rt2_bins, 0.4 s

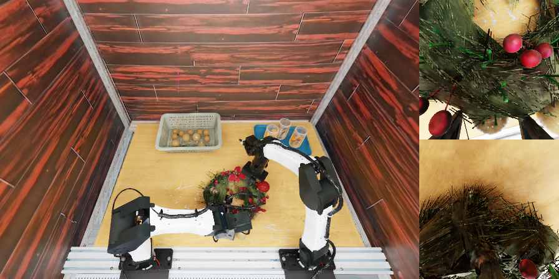R 296 -121 67, -18 17 -97, -62 -79 -3, 0. L 110 14 66, 31 -8 -95, -31 -95 -2, 66. Camera -126 55 892, 64 1 -77, 0 -100 -1

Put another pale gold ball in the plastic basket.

0 128 128 128 128 128 128 253 128 129 119 128 128 128 73
